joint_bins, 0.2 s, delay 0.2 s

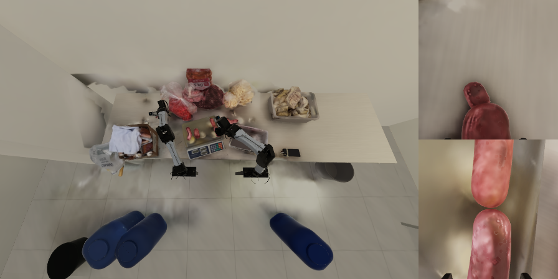R joints 44 106 89 -44 -1 19, 331 14 160, 34 35 -87, 46 -87 -17, 50. L joints 19 153 131 -40 -32 -76, 544 598 25, 21 63 -75, 93 11 35, 49. Camera -30 58 1085, 29 3 -96, 1 -100 -3

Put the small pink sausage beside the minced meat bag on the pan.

91 148 151 109 93 53 137 128 127 127 129 128 128 95
